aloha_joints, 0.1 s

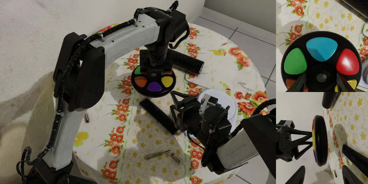R joints 35 105 23 73 -10 89, 326 -9 107, 70 69 -16, -12 -11 -99, 64. L joints -29 122 113 -71 -10 -43, 411 79 133, 23 7 -97, 26 -97 -1, 53. Camera -120 -2 719, 59 15 -80, 26 -97 0
[-0.499, 2.131, 1.966, -1.235, -0.168, -0.744, 0.56, 0.606, 1.832, 0.395, 1.271, -0.171, 1.548, 0.68]

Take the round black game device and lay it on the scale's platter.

[-0.502, 2.142, 1.969, -1.232, -0.169, -0.740, 0.48, 0.606, 1.832, 0.395, 1.271, -0.171, 1.548, 0.66]
